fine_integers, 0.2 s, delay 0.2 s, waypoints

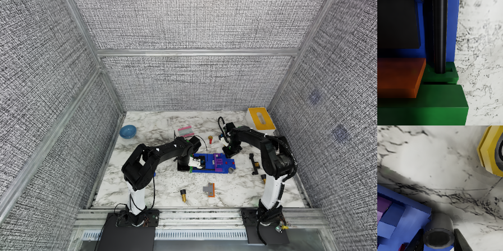R 336 -195 27, 0 2 -100, 48 -87 -2, 32. L 247 88 42, -1 6 -100, -100 2 1, 16. Camera -138 52 897, 64 0 -77, 0 -100 -1
33643,-19463,2708,-30219,-7799,-146,3215,24725,8814,4191,-21759,22138,774,1553

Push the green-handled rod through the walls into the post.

33625,-19181,2314,-30063,-7675,-304,0,24980,6993,4261,-21815,22296,181,0
